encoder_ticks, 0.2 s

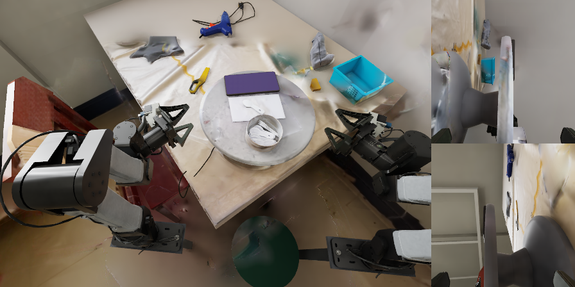R joints -3 89 15 66 -42 83, 342 -216 133, 77 63 -10, -6 -9 -99, 87. L joints 8 94 13 80 53 -90, 326 220 142, 71 -71 -1, 2 1 100, 92. Camera -29 85 658, 46 7 -88, 9 -100 -4
2016,3056,2213,2803,1575,2990,87,2141,3113,2194,2954,2653,1022,92

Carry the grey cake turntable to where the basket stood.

2034,3076,2202,2881,1538,3044,88,2141,3114,2194,2956,2652,1022,92
